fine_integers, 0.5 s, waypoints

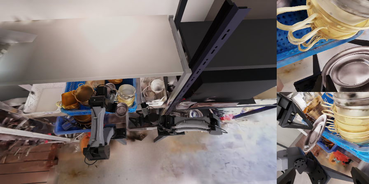R 91 53 186, 42 84 -35, 62 -54 -57, 92. L 146 192 194, 18 -24 -95, -30 -94 18, 7. Camera -148 40 1003, 46 -3 -89, -6 -100 0
9124,5285,18589,-19867,-4690,-9029,9163,14631,19192,19418,28771,-4191,3103,684

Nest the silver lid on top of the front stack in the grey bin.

8990,4998,22120,-18908,-4644,-9083,9155,14319,17707,19438,27913,-4152,2855,0
